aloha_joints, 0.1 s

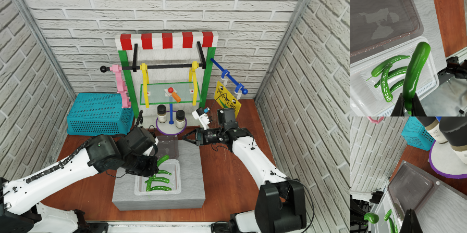R joints 10 81 61 -29 -58 10, 307 -103 238, 18 90 -40, 49 -44 -75, 0. L joints -58 81 83 -64 6 -44, 163 13 249, 15 -45 -88, -29 -87 39, 8. Camera -115 -57 903, 62 0 -78, 0 -100 1
[-1.004, 1.412, 1.448, -1.124, 0.107, -0.767, 0.09, 0.179, 1.415, 1.058, -0.511, -1.021, 0.168, 0.00]

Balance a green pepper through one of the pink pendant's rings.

[-0.913, 1.368, 1.498, -1.214, 0.043, -0.548, 0.04, 0.179, 1.415, 1.058, -0.511, -1.021, 0.168, 0.00]
